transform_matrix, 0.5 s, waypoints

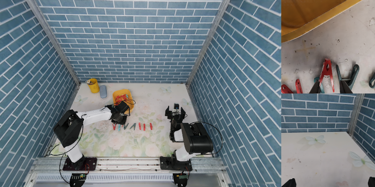R 359 -341 128, 97 -22 -13, -20 -97 11, 92. L 283 68 46, 23 -10 -97, -22 -97 5, 27. Camera -127 -67 879, 64 -1 -77, 0 -100 1
right matrix: 0.153 -0.202 0.967 0.359 0.080 -0.973 -0.216 -0.341 0.985 0.110 -0.133 0.128; gripper: 0.092
left matrix: 0.948 -0.223 0.227 0.283 -0.204 -0.973 -0.103 0.068 0.244 0.051 -0.968 0.046; gripper: 0.027

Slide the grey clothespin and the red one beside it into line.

right matrix: 0.153 -0.203 0.967 0.359 0.079 -0.973 -0.217 -0.342 0.985 0.110 -0.132 0.128
left matrix: 0.923 -0.120 0.366 0.303 -0.075 -0.988 -0.134 0.061 0.378 0.096 -0.921 0.032
